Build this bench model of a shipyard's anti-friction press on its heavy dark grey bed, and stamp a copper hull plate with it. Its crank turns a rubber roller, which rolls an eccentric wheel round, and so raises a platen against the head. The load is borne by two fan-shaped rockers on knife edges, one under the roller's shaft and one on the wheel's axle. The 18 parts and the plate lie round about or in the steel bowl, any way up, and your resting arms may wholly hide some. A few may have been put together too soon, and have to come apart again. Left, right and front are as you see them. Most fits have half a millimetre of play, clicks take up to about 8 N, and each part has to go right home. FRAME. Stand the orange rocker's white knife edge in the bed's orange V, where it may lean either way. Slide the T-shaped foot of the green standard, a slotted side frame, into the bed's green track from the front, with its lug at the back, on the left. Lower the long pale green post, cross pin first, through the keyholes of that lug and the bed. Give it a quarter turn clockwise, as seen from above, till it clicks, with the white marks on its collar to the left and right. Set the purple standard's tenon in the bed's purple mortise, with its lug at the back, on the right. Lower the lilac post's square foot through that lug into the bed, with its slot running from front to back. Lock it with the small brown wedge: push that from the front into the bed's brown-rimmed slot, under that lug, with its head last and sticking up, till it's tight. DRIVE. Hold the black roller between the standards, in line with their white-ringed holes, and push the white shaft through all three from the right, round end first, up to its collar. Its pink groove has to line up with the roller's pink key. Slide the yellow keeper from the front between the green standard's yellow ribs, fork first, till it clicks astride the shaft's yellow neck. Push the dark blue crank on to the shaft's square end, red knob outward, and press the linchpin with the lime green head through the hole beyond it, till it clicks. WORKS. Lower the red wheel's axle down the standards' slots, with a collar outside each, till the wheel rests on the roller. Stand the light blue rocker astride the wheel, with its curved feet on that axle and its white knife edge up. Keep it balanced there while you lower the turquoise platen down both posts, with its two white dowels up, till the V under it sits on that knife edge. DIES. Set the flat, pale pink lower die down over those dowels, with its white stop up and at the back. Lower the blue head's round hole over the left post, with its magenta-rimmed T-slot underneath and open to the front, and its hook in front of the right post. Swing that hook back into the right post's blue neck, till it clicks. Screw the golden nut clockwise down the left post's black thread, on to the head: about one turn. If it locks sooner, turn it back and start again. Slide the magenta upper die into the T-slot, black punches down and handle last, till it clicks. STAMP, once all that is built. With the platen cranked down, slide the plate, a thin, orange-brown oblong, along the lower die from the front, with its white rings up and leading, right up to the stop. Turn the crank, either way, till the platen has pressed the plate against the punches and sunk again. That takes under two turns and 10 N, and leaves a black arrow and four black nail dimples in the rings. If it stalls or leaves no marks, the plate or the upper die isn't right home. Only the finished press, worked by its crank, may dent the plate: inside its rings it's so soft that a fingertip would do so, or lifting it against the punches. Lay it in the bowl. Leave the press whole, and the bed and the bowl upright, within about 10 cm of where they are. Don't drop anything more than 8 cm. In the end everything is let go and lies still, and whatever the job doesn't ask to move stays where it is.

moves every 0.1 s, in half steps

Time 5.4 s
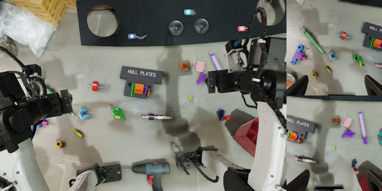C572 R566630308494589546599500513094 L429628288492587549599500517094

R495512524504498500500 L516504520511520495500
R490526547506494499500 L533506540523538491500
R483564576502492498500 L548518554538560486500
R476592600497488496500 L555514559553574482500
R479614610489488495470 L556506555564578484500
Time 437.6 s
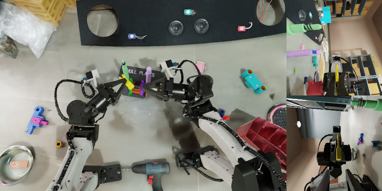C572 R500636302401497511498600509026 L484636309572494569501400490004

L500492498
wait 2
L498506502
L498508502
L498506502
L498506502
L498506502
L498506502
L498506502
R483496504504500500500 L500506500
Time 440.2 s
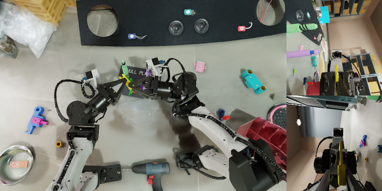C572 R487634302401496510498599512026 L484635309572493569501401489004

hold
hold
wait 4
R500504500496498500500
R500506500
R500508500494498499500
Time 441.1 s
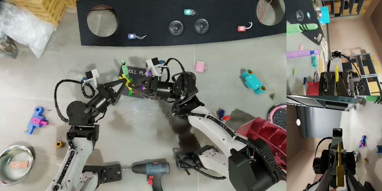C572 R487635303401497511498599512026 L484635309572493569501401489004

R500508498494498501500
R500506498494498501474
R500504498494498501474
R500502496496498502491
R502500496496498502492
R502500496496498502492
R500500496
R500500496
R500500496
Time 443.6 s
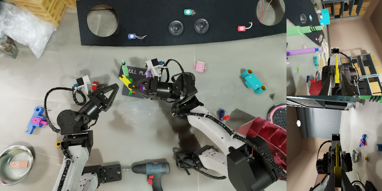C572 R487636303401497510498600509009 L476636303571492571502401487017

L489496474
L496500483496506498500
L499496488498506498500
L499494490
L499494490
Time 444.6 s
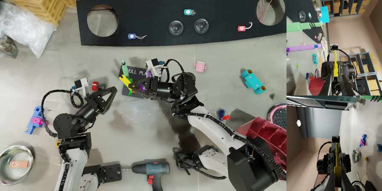C572 R487636303401497510498600510009 L476636301572492569501401488017

hold
hold
hold
hold
R503498506487512490491 L487510494505492511500
R509500511472522482491 L473520489509484523500
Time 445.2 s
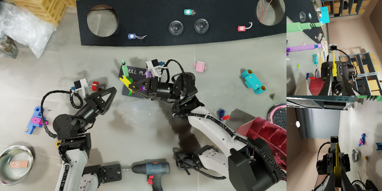C572 R487636302401499512500600505009 L475636300571492570503401486017

R507514505469532476491 L452524484519474541500
R502528502471538470491 L437524486527468556500
R500580498467546454491 L430524494530466564540
R506618501463554437491 L430524497530466570540
R512626503469554426491 L433522504527470574524
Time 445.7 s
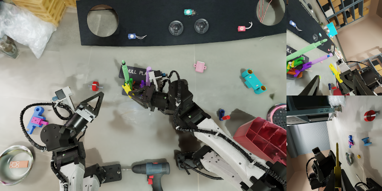C572 R486645297407525528522596484009 L462637296557498582538412472057

R518618504478552419491 L435512506529472578500
R519596510492544414491 L436500510529474580500
R520586515501538411491 L436490510530478584500
R518588520509534408491 L436486512528480588500
R520592519516530405491 L432486512526480588500
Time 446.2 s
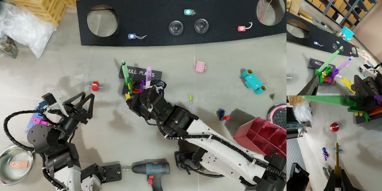C572 R484659294436565541559576473009 L450637297543507590577444468059

R520586519522524406491 L432488514521482589500
R521576523529520409491 L428494515517484589500
R519570528537516412491 L423496519514484586500
R517568528541512412491 L419494518512486586500
R512568530545508413491 L421494517507486575500
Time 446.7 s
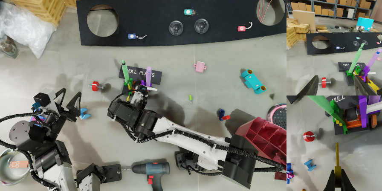C572 R482674295475580555588542478009 L435636299528514595596492473059

R508566531547506413491 L424488515504488565500
R506568535548504419491 L438488513503490545500
R503570539546502423491 L448490510500490530500
R505560545538504438491 L469494508498494518500
R506548551528504449491 L481492508497496510500
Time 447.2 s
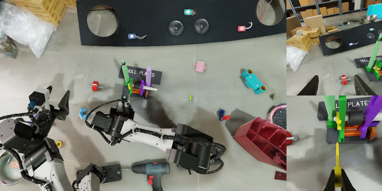C572 R478689299505571570598509484009 L426635300519517597597514478059

R510524550520504466491 L487492506497496508500
R516510548515502478491 L489494507498496504500
R523504541510504481491 L489494507
R525506539510506483491 L489494507
R519506528510504485491 L491494505
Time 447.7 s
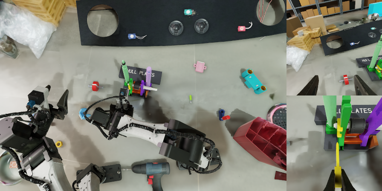C572 R479690304510568572599502484009 L425634300518518597596516479059

R512506520510502487491 L496498503
R510506517510502487491
R510506517509504489491
R510506517509504489491
R510506515509504489491
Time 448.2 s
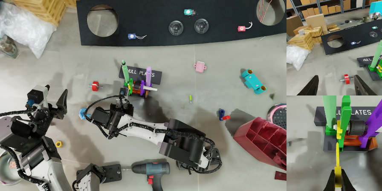C572 R479690305511567573599501484009 L424634300517519597597516480059

R508508515509504489491
R507508511505502493491
R505504505503502494491
R504498502
hold
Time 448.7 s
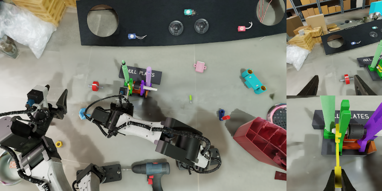C572 R480691307514564575599498483009 L424634300517519597597516480059

hold
R500504498
R500504498
R500504498
R500502498
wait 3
R502502496
R504500500
R504500502500500502491
R505500507
R505500509
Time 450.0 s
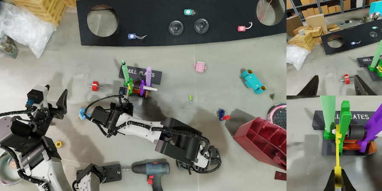C572 R480691307515564575598498482009 L424634300517519597597516480059

R505500511
R503500510
R501500510
R501500512
R501500512
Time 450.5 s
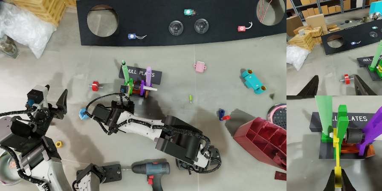C572 R481691309516564575598497482009 L424634300517519597597516480059

R501500512
R497500508
R496500503
R496500503
R496500503
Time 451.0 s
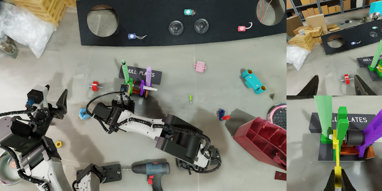C572 R482691310516564575598496482009 L424634300517519597597516480059

R496500503
hold
hold
hold
hold
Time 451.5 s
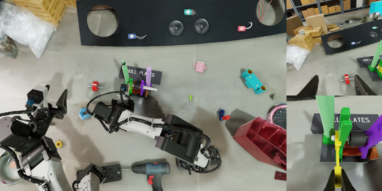C572 R481691311515564576598498483009 L424634300517519597597516480059

R502498496
R502498496
R502498496
R502498496
R504496500
R503496506
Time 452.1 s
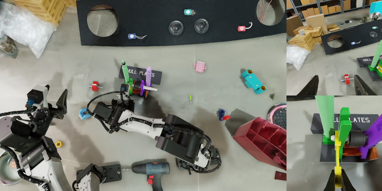C572 R481691311514564576598498483009 L424634300517519597597516480059

R502492514500502502491
R504490519504504502491
R505490525504504500491
R506488531506504501491
R508488537506504503491
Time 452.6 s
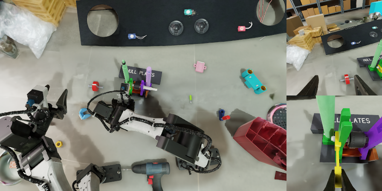C572 R481691312514564575599498484009 L424634300517519597597516480060

R509488541506506503491
R513486544508508503491
R513484540510508501491
R514484536510510499491
R516482534512510499491
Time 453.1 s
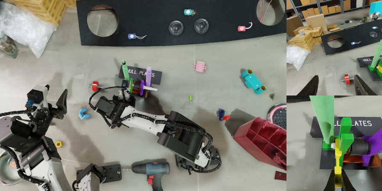C572 R482691315513565575599500483009 L424634300517519597597516480060

R514482530512510499491
R515482528512510497491
R513482524510508497491
R513482524510508497491
R513482524510508497491
R513482524510508497491
R513482522510508497491
R513482522510508497491
R511484522510508497491
R511484522510508497491
R512484520510508497491
R512484520510508497491
R511484522510508497491
R511484522510508497491
R512484520510508497491
R511484522510508497491
R511484522510508497491
R511484522510508497491
R505490511506504499491
R500496502504500498491
R500498498502500498491
R499502494500498498491
R499502494500498498521
R499502494500498498521
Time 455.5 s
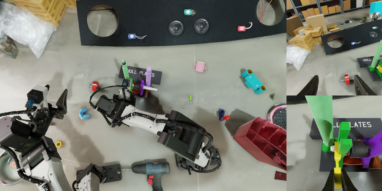C572 R483690317515564576598500481020 L424634300517519597597516480060

R499502494500498498517
R484508480496492502500
R477512473494490501500
R479512475494490503500
R488504468492494501500
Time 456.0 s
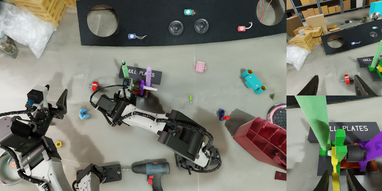C572 R483689317516562577598499481029 L424634300517519597597516480060

R502498464492500499500
R504484454492502499500
R503468446494502501500
R494458453495502505500
R486454466499502510500
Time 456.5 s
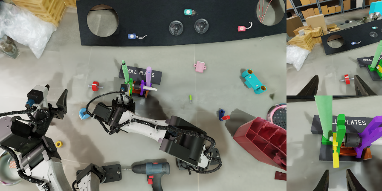C572 R481687309514564576599497484029 L424634300517519597597516480060

R490466485499504508500
R499478494499504506500
R504486497498504504500
R502486498
R502488498500504504500
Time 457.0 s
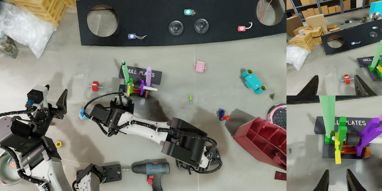C572 R481685308514564576599498484029 L424634300517519597597516480060

R502486498499504506500
R500486498499504506500
R498488500
R498494500
hold
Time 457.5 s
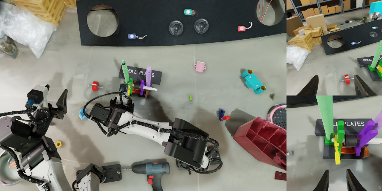C572 R481683308514564576598500482029 L424634300517519597597516480060

R500506498
R500506498
R500504498
R500504500
R500504500
hold
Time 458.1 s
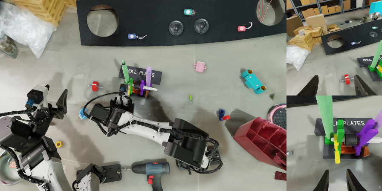C572 R481683308513564576598501482029 L424634300517519597597516480060

hold
R524500489493492491500 L527530497488518501500
R545496475486486482500 L555560495476536501500
R597498465476478469500 L579580494466556496500
R636500462467472458500 L595592494461572491500
R665510466456470448515 L591586497465572486500
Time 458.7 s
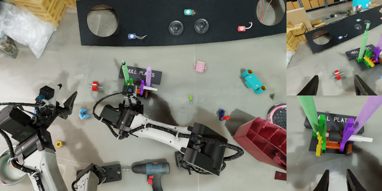C572 R494681303514571570599489491032 L433642303540530587588514455060

R677516473448470443515 L583576498474566483500
R675524473438470446508 L567562496482548484500
R673532467432468447500 L553548496486534484500
R670534464425472457500 L537528492490520487500
R666534462422474464500 L527514491491512489500
